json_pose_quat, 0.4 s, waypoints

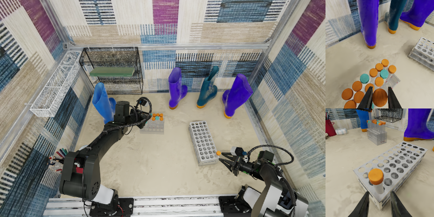R 193 -242 101, 56 77 -29, 80 -60 -2, 32. L 404 137 184, 59 -64 -49, -70 -71 7, 20. Camera -114 60 889, 62 0 -78, -2 -100 -1
{"right": {"position": [0.193, -0.242, 0.101], "rotation": [0.275, -0.721, -0.356, -0.527], "gripper": 0.032}, "left": {"position": [0.404, 0.137, 0.184], "rotation": [0.222, 0.804, -0.312, 0.455], "gripper": 0.020}}

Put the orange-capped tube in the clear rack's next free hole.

{"right": {"position": [0.204, -0.234, 0.096], "rotation": [0.267, -0.721, -0.358, -0.530]}, "left": {"position": [0.409, 0.137, 0.158], "rotation": [0.216, 0.800, -0.311, 0.465], "gripper": 0.019}}
